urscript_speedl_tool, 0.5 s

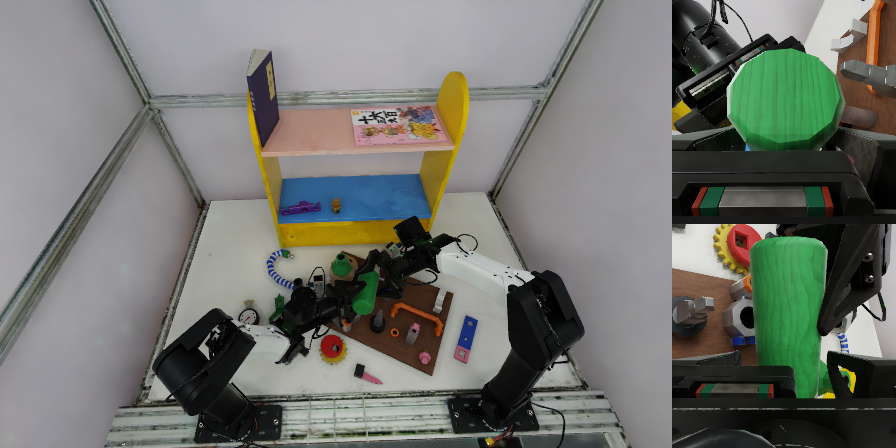R 77 746 422, -74 67 -3, -63 -68 38, 84. L 55 732 382, 86 14 49, 2 95 -31, 55. Camera 877, -1 76 65, 100 2 0

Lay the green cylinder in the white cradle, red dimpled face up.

speedl(in_tool([-0.002, 0.006, 0.000, 0.00, 0.00, -0.01]), a=5) # right
rq_move(22) # right
speedl(in_tool([0.000, 0.000, 0.000, 0.00, 0.00, 0.00]), a=5) # left
rq_move(140) # left
